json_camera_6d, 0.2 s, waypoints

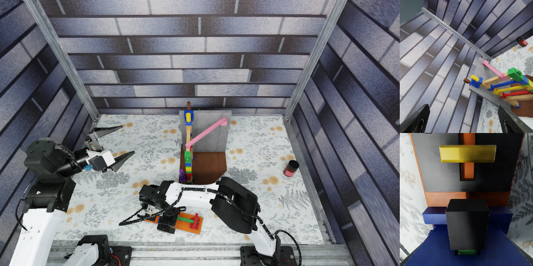R -111 351 826, 0 64 77, 22 -75 63, 94. L -221 24 589, 84 -42 34, 31 89 33, 83. Camera 875, 0 -64 -77
{"right": {"position": [-0.111, 0.351, 0.826], "rotation": [-0.976, -0.170, 0.138, 0.219, -0.749, 0.626], "gripper": 0.094}, "left": {"position": [-0.221, 0.024, 0.589], "rotation": [0.439, 0.169, -0.883, 0.310, 0.893, 0.325], "gripper": 0.083}}

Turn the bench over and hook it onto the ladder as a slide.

{"right": {"position": [-0.110, 0.352, 0.826], "rotation": [-0.976, -0.168, 0.137, 0.217, -0.750, 0.625], "gripper": 0.052}, "left": {"position": [-0.221, 0.024, 0.589], "rotation": [0.439, 0.170, -0.882, 0.311, 0.893, 0.327], "gripper": 0.084}}
